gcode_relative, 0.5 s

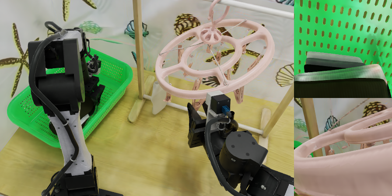R 201 -14 256, 87 48 -1, 48 -87 -2, 33. L 300 351 56, -3 -1 -100, -11 -99 1, 92. Camera -222 12 780, 62 14 -77, 24 -97 1

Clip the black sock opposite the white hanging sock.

T1 G91 G1 X-2.4 Y-3.5 Z0.2 A0.2 B-0.4 C-0.2 S43.8
